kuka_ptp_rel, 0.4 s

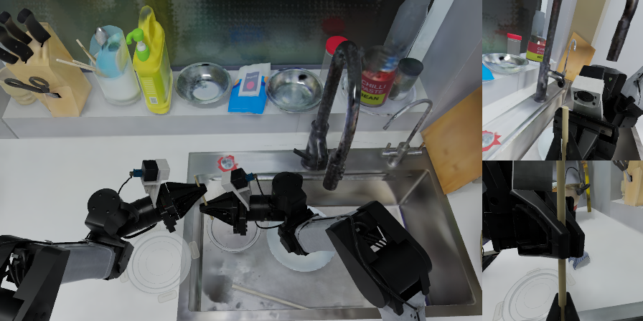R joints 32 129 63 62 -57 8, 355 78 121, 1 100 -3, 98 -2 -19, 4. L joints -14 105 36 72 52 -17, 368 84 181, 41 -91 4, -89 -39 25, 6. Camera -1 0 858, 54 0 -84, 0 -100 0

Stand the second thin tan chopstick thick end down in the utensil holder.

R: PTP_REL {A1 0.00, A2 0.00, A3 0.00, A4 -0.14, A5 0.23, A6 -0.09}
R: GRIP(25.9)
L: PTP_REL {A1 0.02, A2 -0.19, A3 0.05, A4 -0.26, A5 0.04, A6 -0.15}
L: GRIP(0.0)
